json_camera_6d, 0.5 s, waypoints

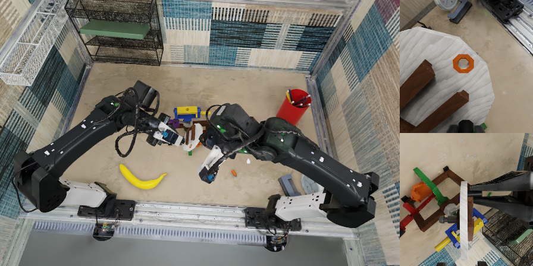R 18 20 705, -53 0 85, -76 -46 -47, 22. L -66 23 790, 77 44 47, -48 88 -4, 12. Camera 946, 2 -49 -87
{"right": {"position": [0.018, 0.020, 0.705], "rotation": [-0.385, 0.890, -0.243, -0.756, -0.456, -0.470], "gripper": 0.022}, "left": {"position": [-0.066, 0.023, 0.790], "rotation": [0.431, 0.196, -0.881, -0.477, 0.878, -0.038], "gripper": 0.012}}

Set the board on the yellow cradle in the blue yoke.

{"right": {"position": [0.015, 0.026, 0.702], "rotation": [-0.340, 0.903, -0.263, -0.768, -0.428, -0.477], "gripper": 0.022}, "left": {"position": [-0.066, 0.023, 0.790], "rotation": [0.431, 0.196, -0.881, -0.477, 0.878, -0.038], "gripper": 0.000}}
